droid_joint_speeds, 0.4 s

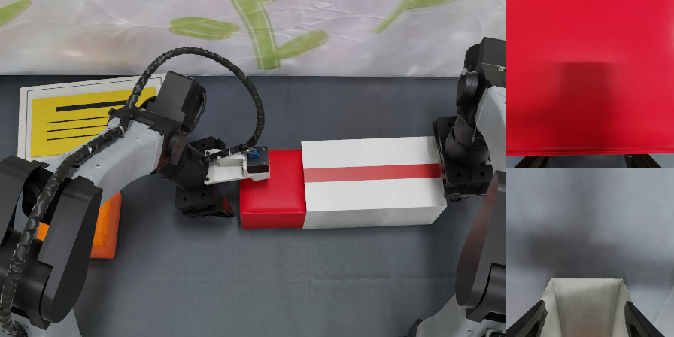R joints -15 98 66 -57 3 75, 287 -315 74, 0 -6 -100, -100 0 0, 74. L joints -23 106 60 -35 29 65, 284 19 35, -5 -50 -86, -100 2 5, 65. Camera -61 -6 954, 39 -2 -92, -4 -100 0

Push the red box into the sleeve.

[0.00, 0.00, 0.00, 0.00, 0.00, 0.00, 0.20, 0.00, -0.01, -0.02, 0.02, 0.00, -0.01, 0.30]
